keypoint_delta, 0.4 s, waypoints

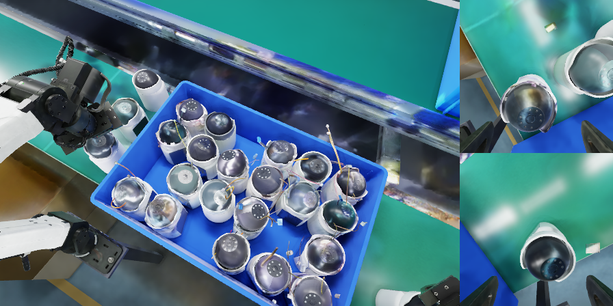R 403 558 -69, 21 96 16, 51 3 -86, 91. L -342 567 325, -21 93 31, 83 0 56, 92. Camera 735, 0 90 43, 100 0 0

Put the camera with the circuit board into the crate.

R502508497501503488497498496 L494501498487498502497494504
